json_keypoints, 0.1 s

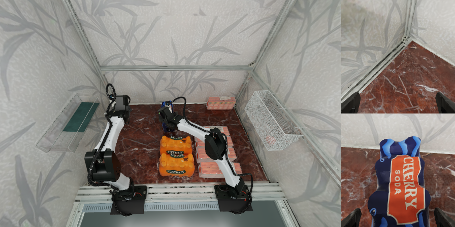R 486 76 162, 82 9 -57, 10 -99 0, 91. L 434 401 271, 64 52 -57, 64 -77 3, 92. Camera -116 57 901, 64 0 -77, -1 -100 -1
{"right": {"points": [387.6, 66.3, 230.1, 480.2, 131.6, 162.0, 491.7, 21.3, 162.0]}, "left": {"points": [357.3, 339.6, 339.9, 470.1, 358.6, 273.1, 397.9, 444.4, 269.8]}}

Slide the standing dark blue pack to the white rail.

{"right": {"points": [388.4, 63.0, 213.2, 478.3, 127.8, 141.0, 490.4, 17.2, 142.5]}, "left": {"points": [357.3, 339.6, 340.1, 470.3, 358.5, 273.3, 397.9, 444.5, 269.9]}}
